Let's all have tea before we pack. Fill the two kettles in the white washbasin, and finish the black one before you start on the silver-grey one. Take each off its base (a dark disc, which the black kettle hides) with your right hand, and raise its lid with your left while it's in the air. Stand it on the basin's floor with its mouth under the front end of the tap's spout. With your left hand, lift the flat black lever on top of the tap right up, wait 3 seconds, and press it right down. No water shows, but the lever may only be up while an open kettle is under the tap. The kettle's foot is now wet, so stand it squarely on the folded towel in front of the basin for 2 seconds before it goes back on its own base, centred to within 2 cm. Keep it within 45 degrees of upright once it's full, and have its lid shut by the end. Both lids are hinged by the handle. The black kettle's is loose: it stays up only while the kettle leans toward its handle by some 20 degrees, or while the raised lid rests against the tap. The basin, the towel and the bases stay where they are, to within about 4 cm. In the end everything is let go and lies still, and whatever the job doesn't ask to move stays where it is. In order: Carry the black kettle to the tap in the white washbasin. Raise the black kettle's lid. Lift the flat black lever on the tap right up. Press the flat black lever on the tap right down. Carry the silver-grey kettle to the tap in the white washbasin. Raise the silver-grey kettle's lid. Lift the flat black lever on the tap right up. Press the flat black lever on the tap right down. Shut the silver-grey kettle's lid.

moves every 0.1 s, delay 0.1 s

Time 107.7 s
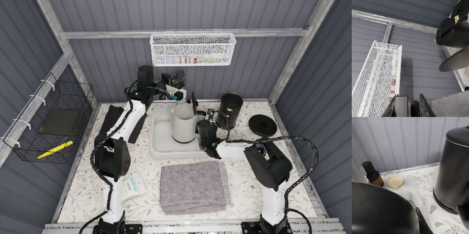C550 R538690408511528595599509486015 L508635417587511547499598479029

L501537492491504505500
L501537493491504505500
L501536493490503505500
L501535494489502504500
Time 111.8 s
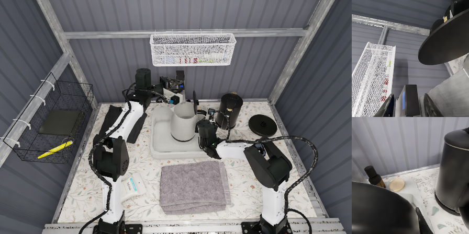C550 R538689409511525596598513485015 L506640416589513543496598479041

R499463492520486502490 L472490482
R505465486521484500490 L462487475
R506473486518486499490 L465482473501502501500
R513481486516488497490 L470476465498501499500
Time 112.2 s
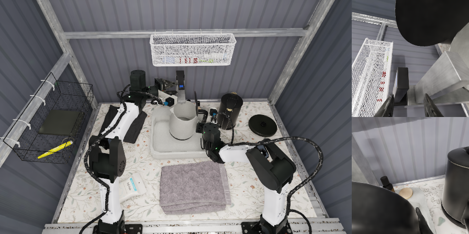C550 R537681406500511599599517498015 L498641415588515545495597478041

R518487483515488496490 L475478457494500498500
R515490483512489496490 L482485461492501498500
R516491482509492495490 L485485460488498496494
R515490482507494495490 L487487459483495495494
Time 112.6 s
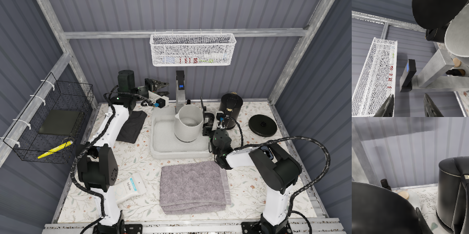C550 R543680403494501600599514506015 L490635407587515547495597477040

R516483479505497496490 L489492453477493494493
R517478479504500497490 L490489453475490493500
R514471480503502498490 L491490454474489493493
R512471481501503497490 L491494456472488493495
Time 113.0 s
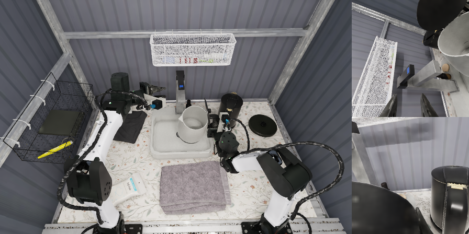C550 R547673398493496600599512508015 L487631395585519549502592461032

R508481478496501495490 L492500457471487493494
R504494475491498492490 L492503458469487493500
R499511466484492489490 L493505457469487493494
R496525459479487486490 L493504458470488494495
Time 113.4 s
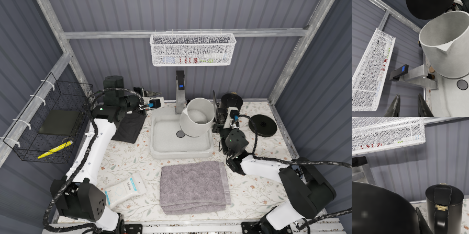C550 R551656391496489599599515506015 L484627384580526554512581443024

R495535470480489487490 L495507469477491495500
R491541469480486488490 L495506471479492496500
R488545467479483488490 L495504470479491496500
R488545467479483488490 L496502472482492496500
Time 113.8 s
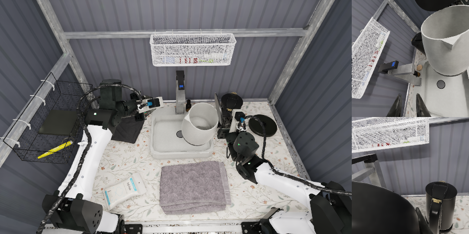C550 R552653380487498599599511513015 L483628375576535555521567429021

R483537463482480491490 L497495464482491495493
R477532461484478494490 L497490459480490494493
R469538462484476494490 L502489452478488494492
R462544464484474494490 L507490449476487493500
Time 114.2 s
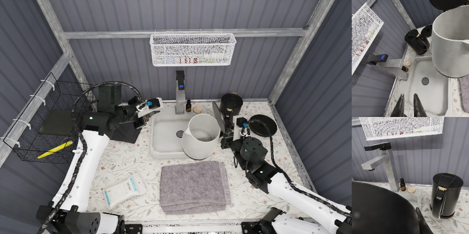C550 R549653369472507596596509527015 L482628367573542554530552420013

R461550472484476493490 L513495449476487494500
R464554476485478493490 L516498452477486494500
R471550480487482493490 L513500462480487495500
R477548484489486494490 L513500466482486495500
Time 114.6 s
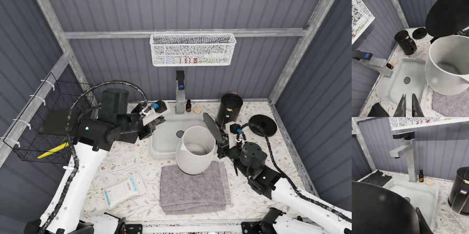C550 R539657361454514588589510545015 L489625351571549550538534414009

R481548487491488495490 L514499468483485495500
R483550489492490496490 L517497467484485496500
R487555492493492496490 L520496466485485495500
R489556494494494497490 L519496470485483495500
